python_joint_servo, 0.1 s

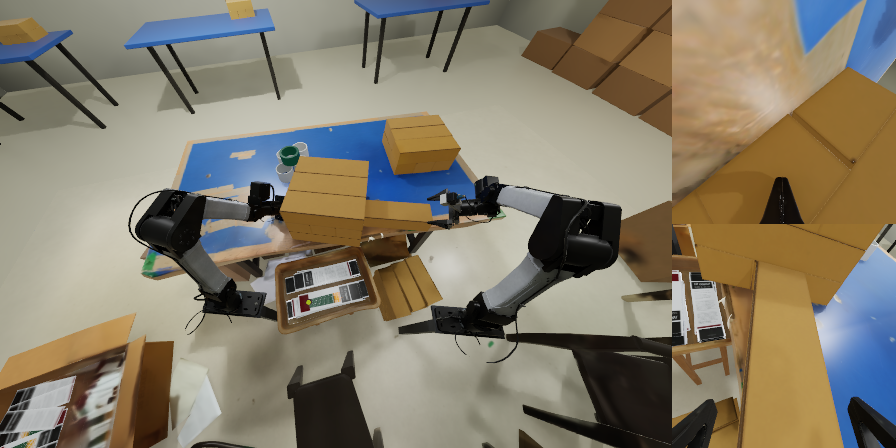R joints -9 107 69 -45 -61 -100, 367 -308 115, 19 86 -48, 96 -7 27, 95. L joints -11 104 47 13 27 -97, 403 242 47, 53 -57 -63, 74 -4 67, 0. Camera -84 3 717, 52 7 -85, 8 -100 -3
right.servo_j([-0.156, 1.875, 1.208, -0.787, -1.066, -1.752])
right.gripper.move(0.095)
left.servo_j([-0.195, 1.810, 0.812, 0.219, 0.474, -1.695])
left.gripper.move(0.000)

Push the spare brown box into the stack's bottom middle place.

right.servo_j([-0.152, 1.877, 1.212, -0.815, -1.087, -1.755])
left.servo_j([-0.194, 1.821, 0.810, 0.227, 0.463, -1.703])
